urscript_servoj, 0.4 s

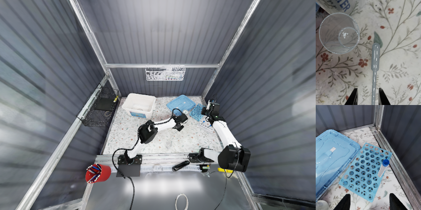R joints -10 68 52 -19 9 5, 364 -393 227, 77 -28 -58, -34 -94 1, 49. L joints -60 129 104 -43 -2 -7, 270 -148 65, 23 -31 -92, -79 -61 1, 25. Camera -121 68 902, 63 -1 -77, -2 -100 0
servoj([-0.1755, 1.1922, 0.9103, -0.3309, 0.1493, 0.0884]) # right
rq_move(120) # right
servoj([-1.0466, 2.2596, 1.8215, -0.7481, -0.0431, -0.1300]) # left
rq_move(186) # left

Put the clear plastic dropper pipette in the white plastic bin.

servoj([-0.2231, 1.2170, 0.9920, -0.3768, 0.0398, 0.0300]) # right
rq_move(118) # right
servoj([-1.0602, 2.3156, 1.8944, -0.7479, -0.0607, -0.1469]) # left
rq_move(183) # left
